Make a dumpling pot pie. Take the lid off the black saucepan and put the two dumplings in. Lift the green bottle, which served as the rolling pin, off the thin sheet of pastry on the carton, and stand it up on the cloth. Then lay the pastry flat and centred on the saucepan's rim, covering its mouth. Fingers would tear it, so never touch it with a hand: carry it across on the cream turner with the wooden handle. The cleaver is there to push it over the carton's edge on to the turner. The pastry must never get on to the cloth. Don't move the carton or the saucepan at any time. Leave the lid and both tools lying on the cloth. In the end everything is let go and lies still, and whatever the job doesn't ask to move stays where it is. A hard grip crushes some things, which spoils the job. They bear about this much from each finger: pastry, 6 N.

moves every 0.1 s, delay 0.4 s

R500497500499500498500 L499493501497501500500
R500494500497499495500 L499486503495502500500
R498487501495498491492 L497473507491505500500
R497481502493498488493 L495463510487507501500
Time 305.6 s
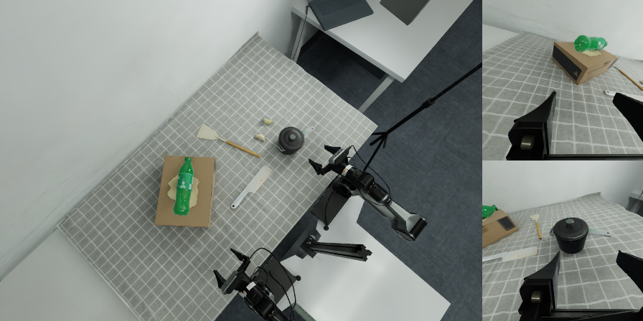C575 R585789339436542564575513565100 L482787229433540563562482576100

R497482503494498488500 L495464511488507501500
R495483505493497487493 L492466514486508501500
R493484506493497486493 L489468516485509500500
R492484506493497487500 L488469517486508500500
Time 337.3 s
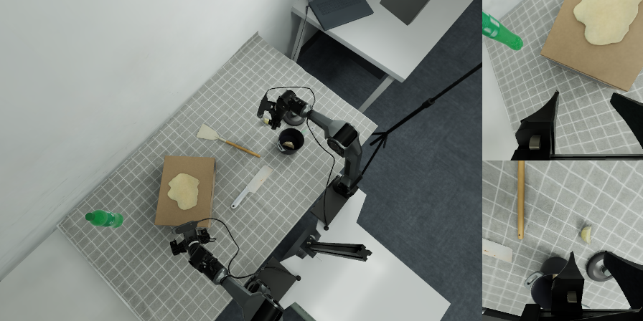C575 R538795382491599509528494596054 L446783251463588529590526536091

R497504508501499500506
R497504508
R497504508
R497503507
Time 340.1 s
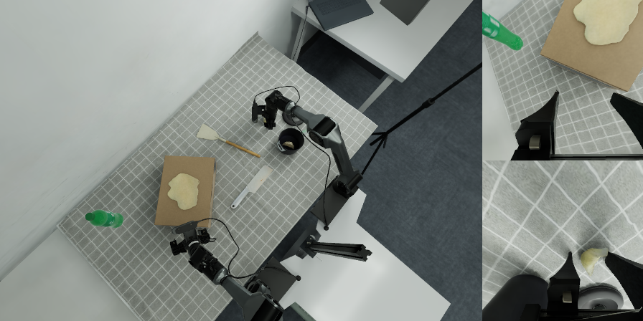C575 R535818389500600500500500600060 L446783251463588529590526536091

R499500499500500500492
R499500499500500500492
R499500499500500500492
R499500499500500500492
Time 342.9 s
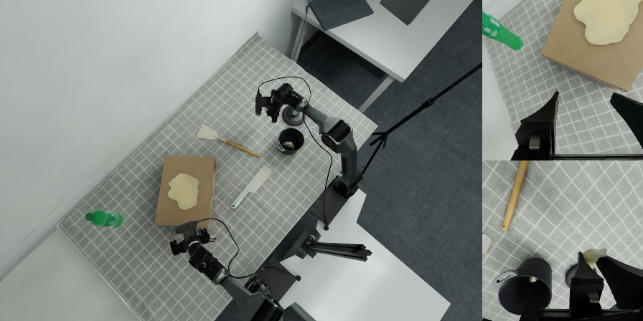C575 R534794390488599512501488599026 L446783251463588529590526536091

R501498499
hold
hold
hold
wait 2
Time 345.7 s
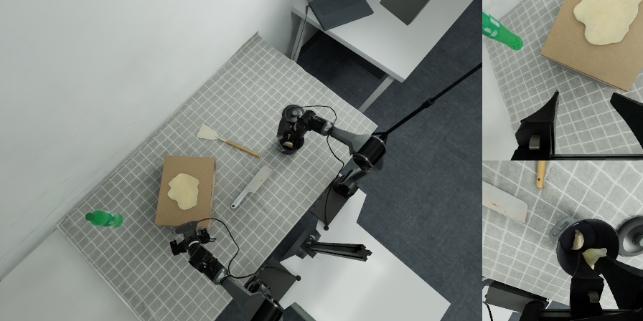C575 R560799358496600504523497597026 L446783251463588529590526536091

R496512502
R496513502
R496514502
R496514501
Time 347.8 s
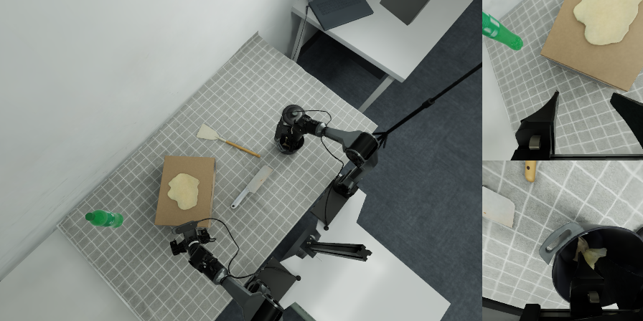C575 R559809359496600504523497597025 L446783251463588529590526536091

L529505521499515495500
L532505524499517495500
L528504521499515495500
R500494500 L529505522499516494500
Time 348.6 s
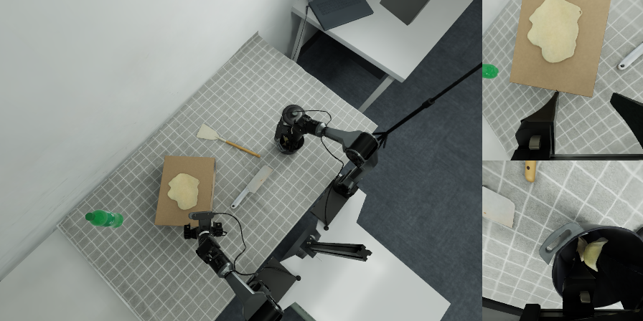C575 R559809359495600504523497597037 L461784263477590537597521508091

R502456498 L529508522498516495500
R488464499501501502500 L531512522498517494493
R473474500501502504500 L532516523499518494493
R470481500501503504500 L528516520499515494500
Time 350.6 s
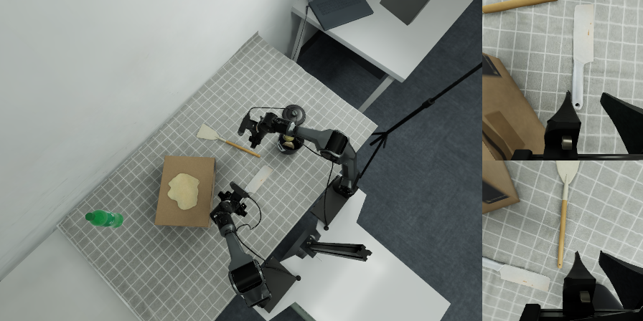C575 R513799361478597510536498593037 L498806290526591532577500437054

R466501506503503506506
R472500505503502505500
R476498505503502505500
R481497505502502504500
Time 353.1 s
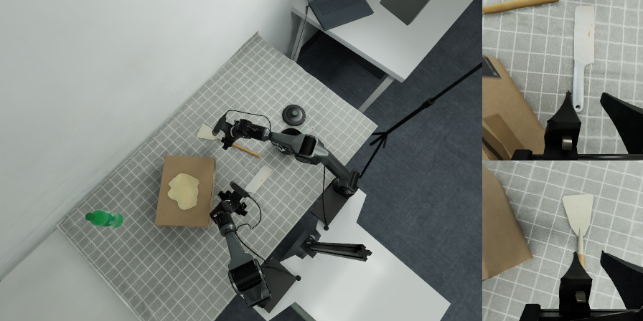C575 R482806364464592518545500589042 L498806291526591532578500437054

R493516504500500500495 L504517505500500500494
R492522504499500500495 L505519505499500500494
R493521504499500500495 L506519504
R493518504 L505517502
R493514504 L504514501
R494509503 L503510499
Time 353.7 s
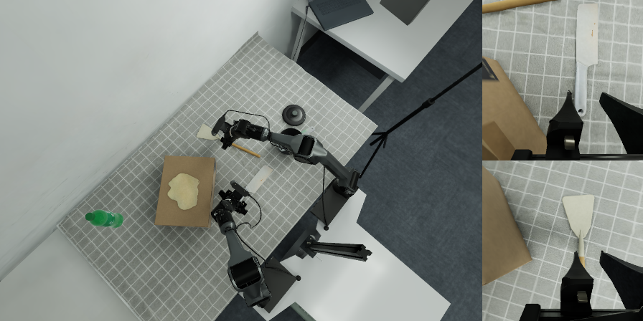C575 R481808364464592518545500589039 L498809293526591533578501437050

R494508502 L504509499
R494508502 L504509499
R493510503 L504511499
R493511503 L504511498
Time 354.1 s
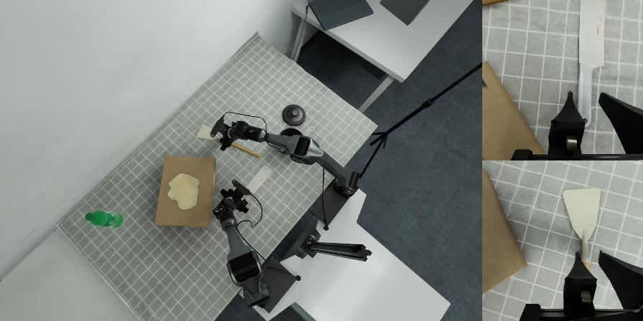C575 R480814365465592518545500589036 L499814295526591533578501437049

R495508502 L503508498
R496505502 L502505497
R497503501 L502503496
R497502501 L502503496
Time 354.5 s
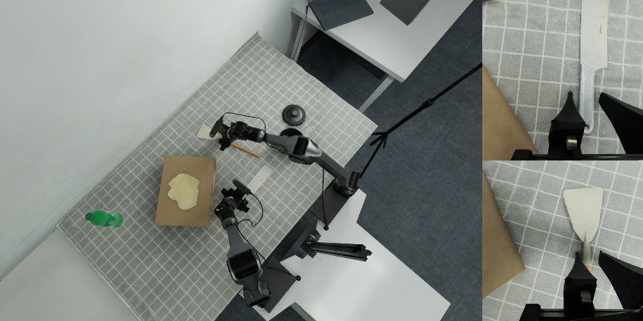C575 R479815365465592518545500589036 L500816296526591533578501437049

R498503501 L502503496
R498503501 L501503496
R498503501 L501502497
R499503501 L501501498
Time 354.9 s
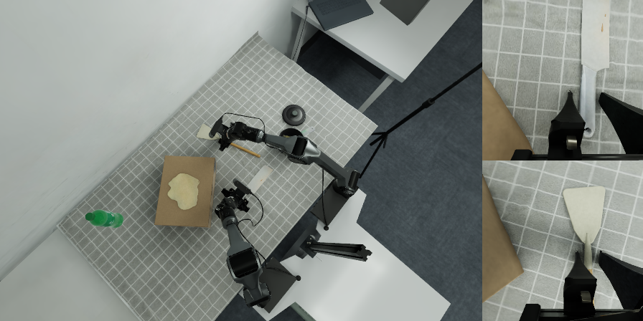C575 R478817365465592518545500589035 L500817296526591533578501437049

R500502501
hold
hold
hold
hold
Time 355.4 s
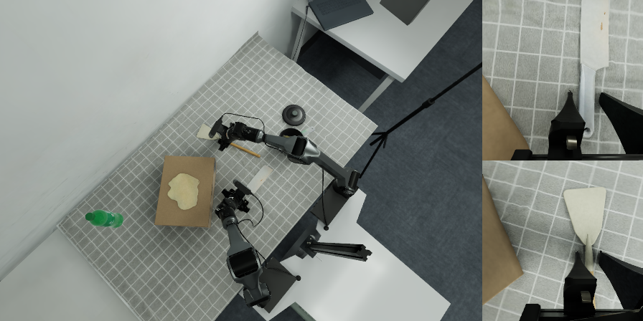C575 R477817365464592518545500589035 L501818295526591532578500437049

R500499500501501500465 L500500499500500500460
R500500500501501500465 L500500499500500500460
R500500500500501500481 L500500500500500500467
R500500499500500500489 L500500500500500500473
R500500499500500500489 L500500500500500500473
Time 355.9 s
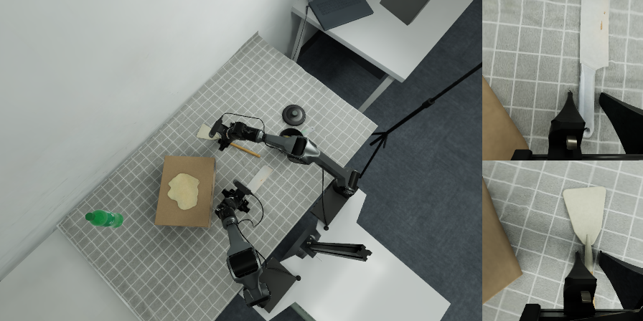C575 R477818366464592518545500589028 L501818295526591532578500437041

R500500499500500500489 L500499500500500500473
R501492499 L500492500
R501484500 L500484500
R501466500 L500465500
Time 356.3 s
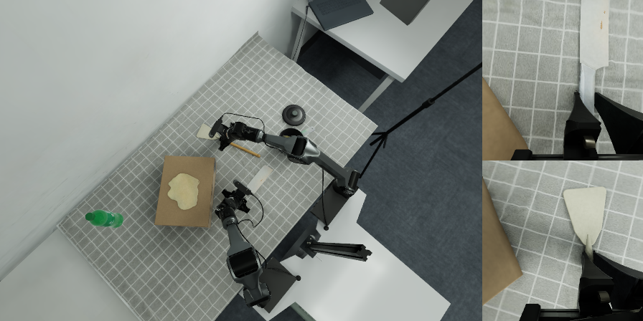C575 R477817366464592518545500589012 L501818295526591532578500437027

R502448500 L500447501
R502448499 L499447503
R503456498 L499457503
R503474498 L500474502
R504487498 L500485501
R503495498 L500489502
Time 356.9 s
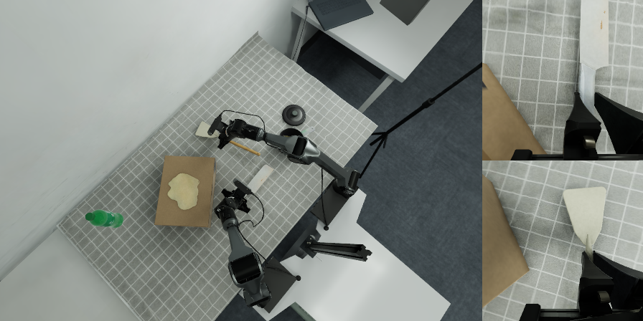C575 R477811366464592518545500589012 L501812294526592531577499437027

R502497498 L499490503
R502497498 L499490503
R502497498 L499490504
R502497499 L499492503
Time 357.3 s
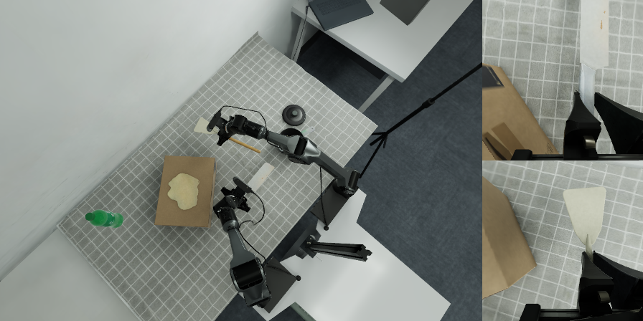C575 R477801366463591519546500589012 L501803294526592531578499437027

R501497499 L500495502
R500497500 L500498501
R500497500
R500497500
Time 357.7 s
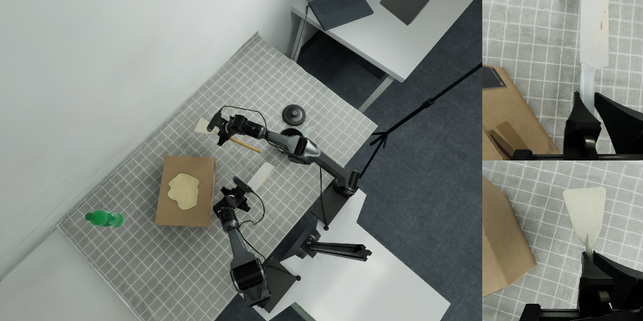C575 R477801366464592518546500589012 L501802295526591531577500437027

R500498500
hold
hold
hold
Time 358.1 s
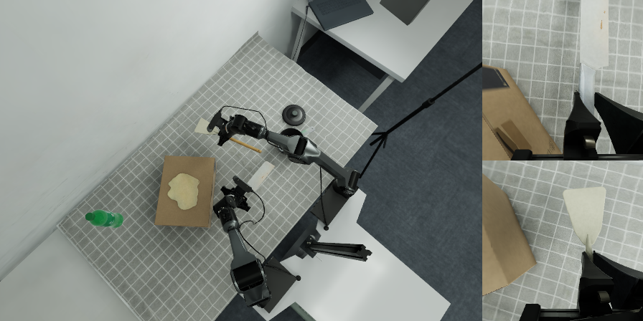C575 R478801366464592518545500589012 L501801295526591532577500437027

hold
hold
hold
hold
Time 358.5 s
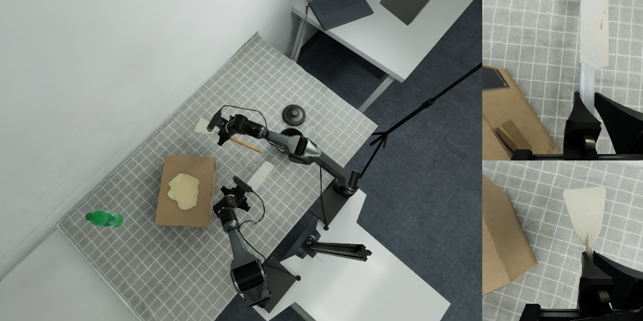C575 R477800366464591518545500589012 L501801295526591532577500437027

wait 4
L494495498501499501490
L487490496501498502490
L477481493502495504490
L468475491502493505490
L465473491502493506490
L464473490502493506490
L464474489502493506490
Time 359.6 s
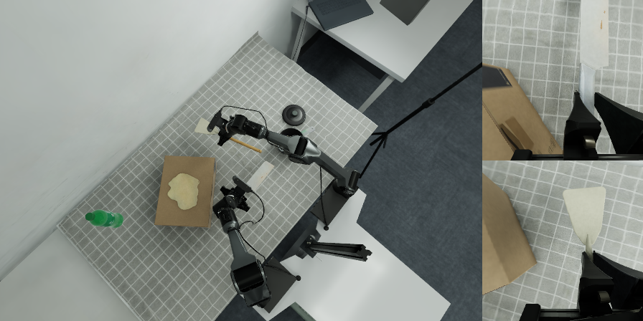C575 R478800366464592518545500589012 L499799295524591533578502437027

L464474489502492506490
L474482492501494504490
L472485492501494504490
L467485491502494505490
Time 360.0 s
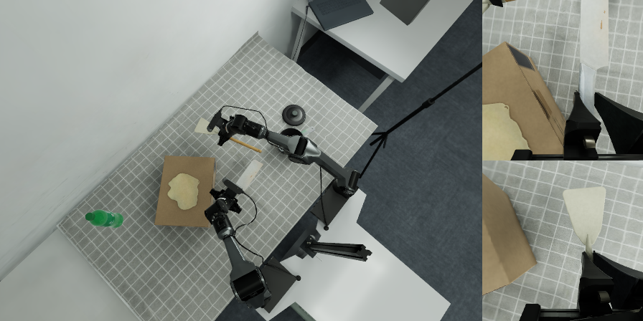C575 R478800366464592518545500589012 L488790292516592537582509443027

L461482489502493506490
L470486491502495505490
R502496496 L469489491502495505490
R503493492500499500490 L466492490502495506490
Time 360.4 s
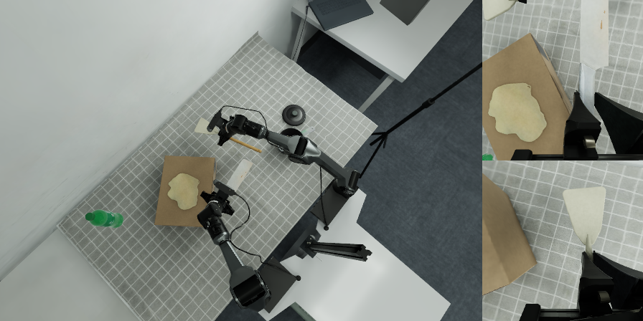C575 R478800366464592518545500589012 L479784290509592538585513449027

R504490488 L459491489502494507490
R502492491 L468493491502496505490
R505487483500497500490 L466496492502496505490
R508481474500496500490 L462500491502495506490
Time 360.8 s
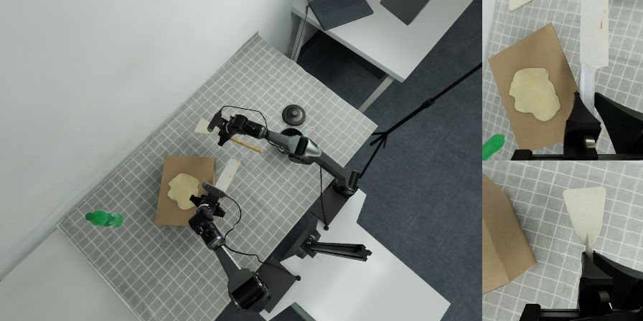C575 R478800365465592518545500589012 L468780287502591541588518455027

R511476467500495500490 L456501490502494506490
R506481474501496501490 L465501494502495505490
R507483473500496501490 L464501494502495506490
R510484469500496500490 L460501493503494507490
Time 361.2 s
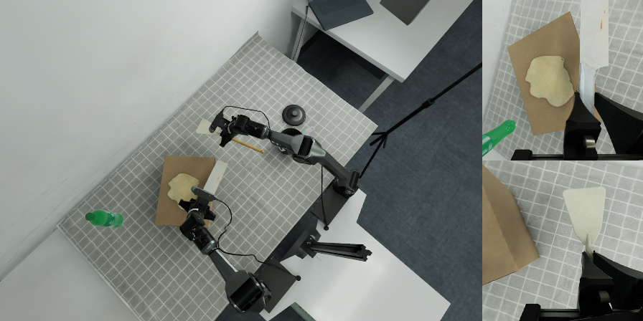C575 R481796363465592517544500590012 L458778283495591542589524461027

R513483464500495500490 L454501491503493508490
R509486472500496500490 L462501493503495507490
R509489471500496501490 L462501493503494507490
R512491467500496500490 L459502492503493508490
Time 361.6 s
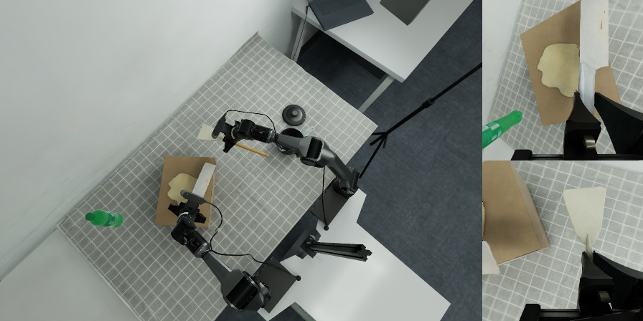C575 R484789354463592516539500592012 L447778280489590543590528466027

R515492462500496500490 L453502491503492509490
R510493470 L462502493503494507490
R510497470501497500490 L462502492503494508490
R512501467501497500490 L459502491503493509490
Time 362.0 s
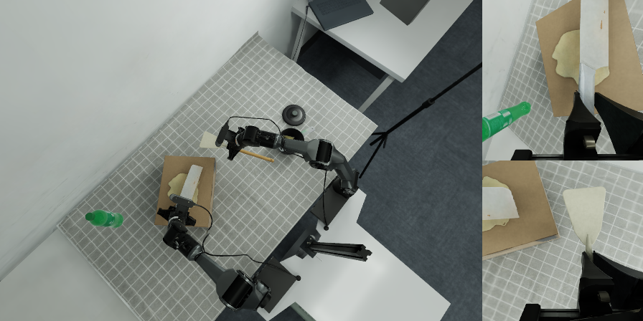C575 R488784343462592514534500594012 L436779277481588543590533472027

R516503463501496500490 L453502490503491510490
R511502471501497500490 L462501492503493508490
R510503471500496500490 L468505493503494507490
R512506468501496500490 L472510494502494506490
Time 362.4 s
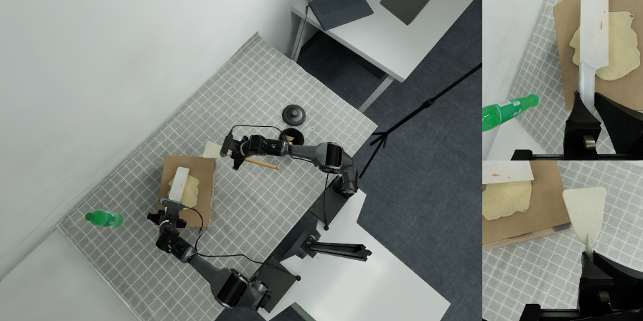C575 R492781333461591511530501595012 L426780275473586543590539478027

R515509463501496500490 L471514495502495507490
R511507470501497500490 L477512496502496505490
R510508471500496501490 L485512496502497504490
R512511469500495501490 L491512497502498502490
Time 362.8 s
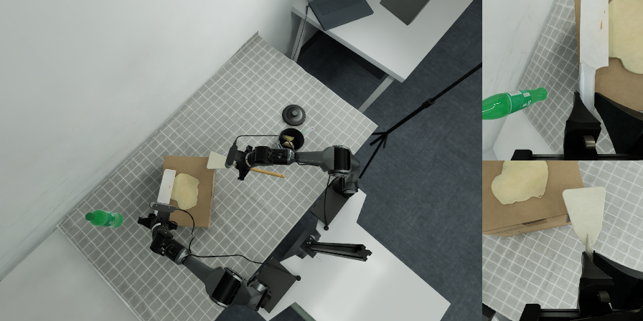C575 R497782321461592510526501597012 L414782272464583543588545486027

R514514465501495500490 L493513498501498502490
R510512471501496500490 L494510498
R505512475501496500490 L494506498
R502513478501497501490 L495505499
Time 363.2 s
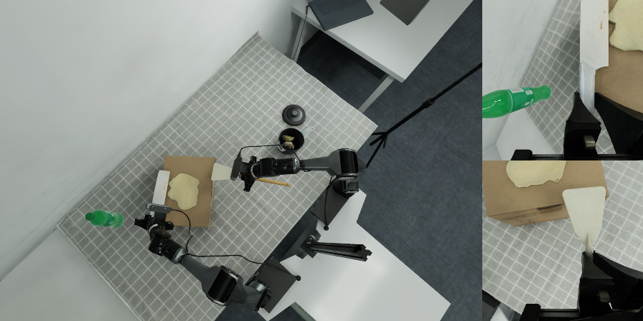C575 R502785311460591508521501598012 L409786271460581543587549489027

R501513480501497500490 L496504499
R500513482501497500490 L496504499
R500512485 L496504499
R500512490 L497504499
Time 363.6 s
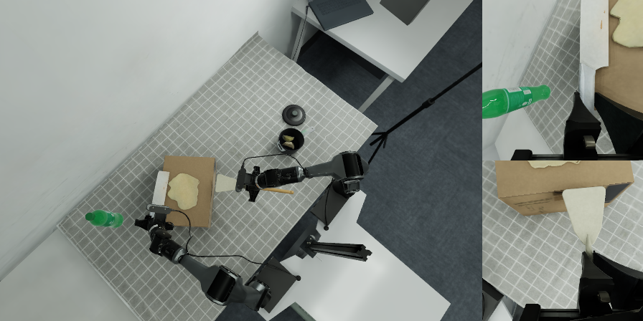C575 R505788302460591506517501599012 L409788271459581543586549490027

R497512494 L498504498
R494511497 L499503498
R492511498 L500503498
R490508498 L500502499
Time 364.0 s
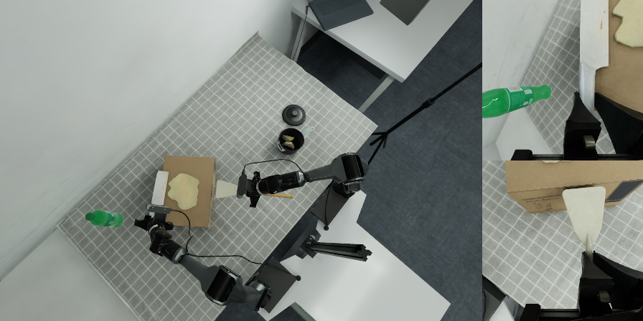C575 R505790296458591505514501599012 L408788271458580543586550491027

R488506499
R489504499
R492504499
R495503499
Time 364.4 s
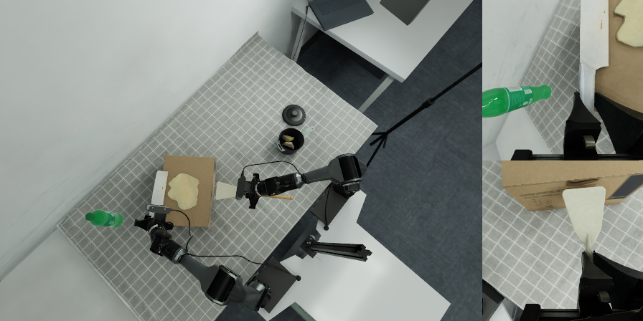C575 R505793295460591505514501599012 L408788271457580543586551492027

R496502499
R496502499
R496502499
R497502500
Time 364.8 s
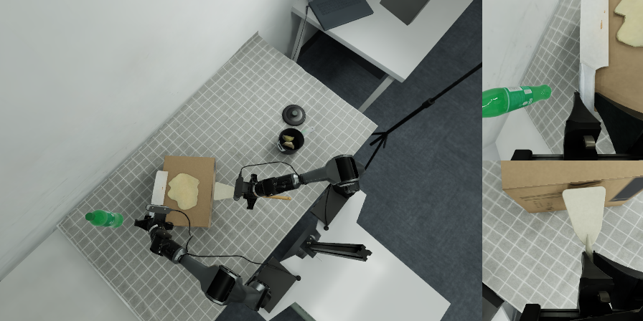C575 R503794295459591505514501599012 L408788271457580543586551492027

R499501500
hold
hold
hold
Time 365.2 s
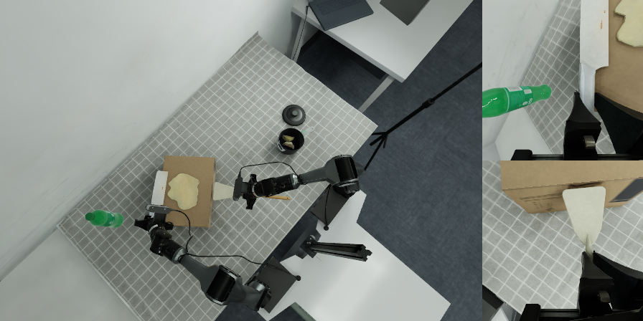C575 R502794295459591505514500599012 L408788271457580543586550492027

L507500499
L513501499
L521501498
L528500499
L533500500
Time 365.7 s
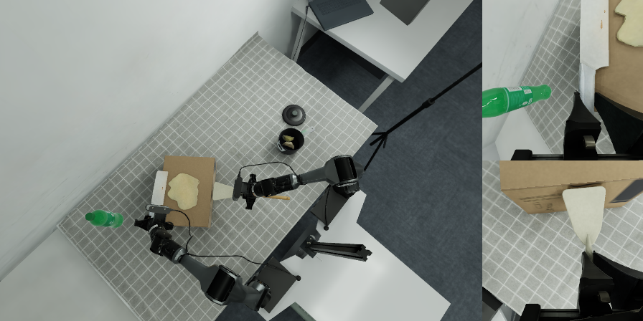C575 R502795295459591506514500599012 L408788271458580543586550492027

L534499501
L534499501
L534499501
L535499501
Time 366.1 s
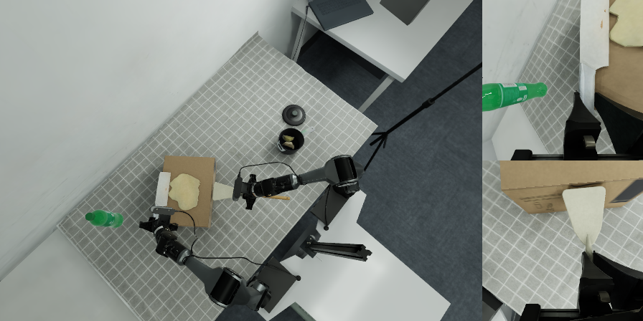C575 R502795295459591506514500599012 L413789270457580543586550494028

L535499501
L534499501
L534499501
L534499501
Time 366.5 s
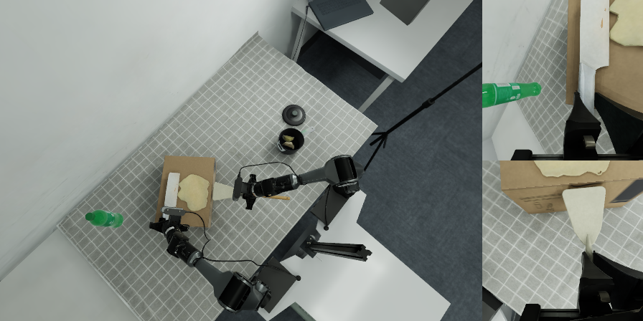C575 R502795295459591506514500599012 L423789269457580542586550493028

L534499500500501499490
L533499500
L533499500
L530499500
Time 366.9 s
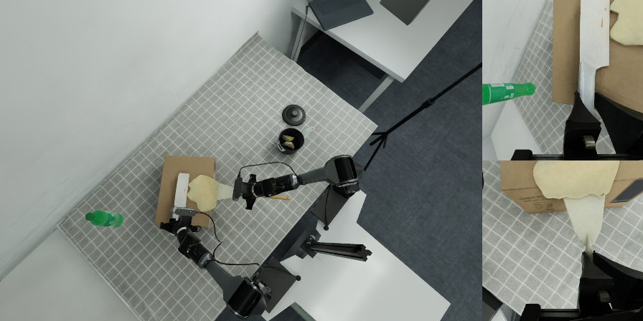C575 R502795295459591506514500599012 L432789269457580542586550493028

L526499500
L517499500
L510499501
L506499501
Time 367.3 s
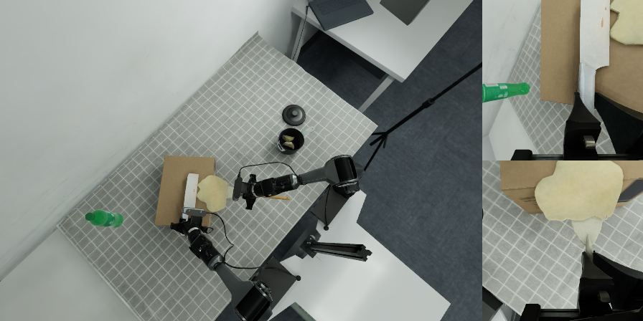C575 R502795295459591506514500599012 L443789268458580542586550492028

L505499501
L504492501
L504485501
L494481502
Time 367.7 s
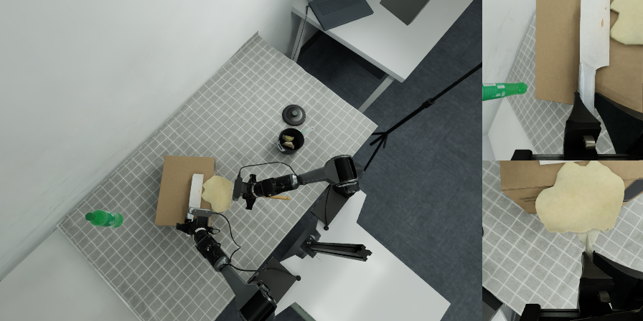C575 R502795295459591506514500599012 L447789268457580542586550492028

L485478503
L480478504
L480482504
L484486504
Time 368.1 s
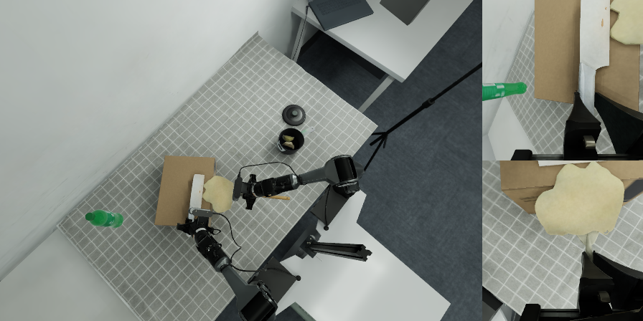C575 R502795295459591506514500599012 L448789267458581541587549492028

L488488504
L490488504
L489488504
L489488504
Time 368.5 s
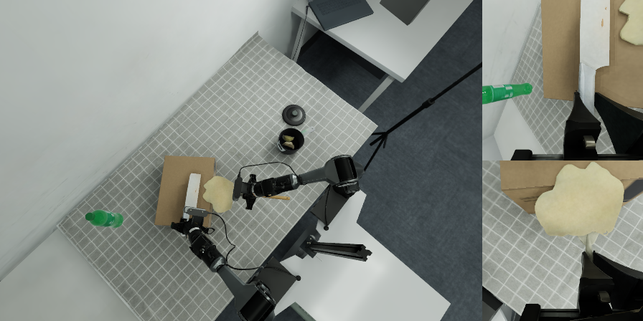C575 R502795295459591506514500599012 L443784267458581541586550489028

L488488504503499501490
L489488504503499501490
L491490503503499500490
L494491503503498500490
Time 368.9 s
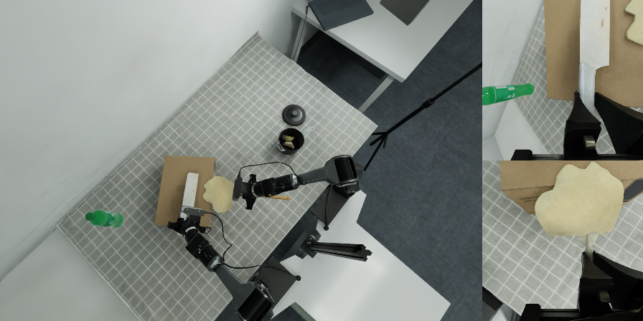C575 R502795295459591506514500599012 L441783268459582541586549488028

L496492503503498500490
L496491503503498501490
L496491503503498501490
L496491503503498501490
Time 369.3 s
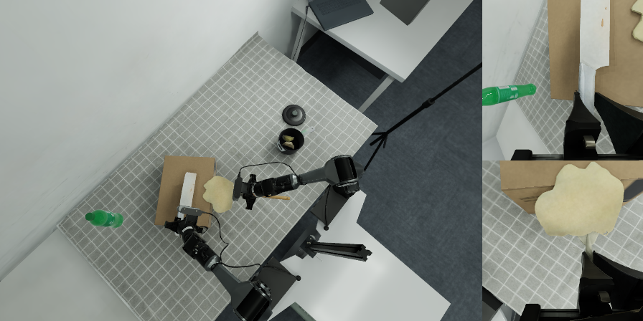C575 R502795295459591506514500599012 L439782268459582541586549488028

L497493503503498500490
L498495502
L499497501
hold
